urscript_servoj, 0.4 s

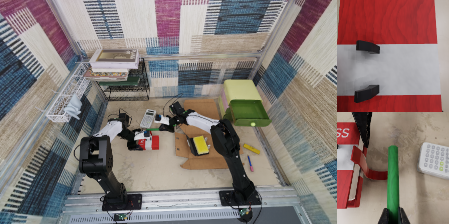R joints 35 131 103 -27 -38 -42, 396 101 85, 0 77 -64, 100 0 0, 13. L joints 0 101 67 -55 29 90, 307 223 65, -1 -49 -87, -100 0 1, 79. Camera -109 46 883, 63 0 -78, -3 -100 -3
servoj([0.6177, 2.2913, 1.8060, -0.4695, -0.6686, -0.7343]) # right
rq_move(219) # right
servoj([0.0046, 1.7669, 1.1609, -0.9562, 0.5047, 1.5777]) # left
rq_move(41) # left

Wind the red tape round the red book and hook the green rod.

servoj([0.6162, 2.3085, 1.8124, -0.4857, -0.6666, -0.7380]) # right
rq_move(255) # right
servoj([0.0055, 1.7699, 1.1821, -0.9704, 0.5135, 1.5688]) # left
rq_move(154) # left
